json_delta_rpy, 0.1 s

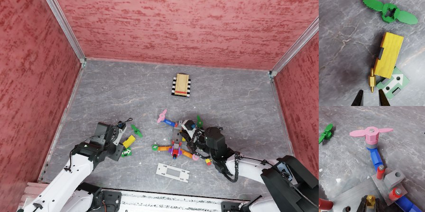R 301 -40 56, 53 69 -50, 79 -61 0, 11. L 215 250 50, 34 -13 -93, -37 -93 -1, 20. Camera 25 54 827, 47 3 -88, 8 -100 1

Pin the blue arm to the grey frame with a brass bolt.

{"right": {"position": {"x": 0.2, "y": -0.1, "z": -2.4}, "grip": 0.00}, "left": {"grip": 0.20}}
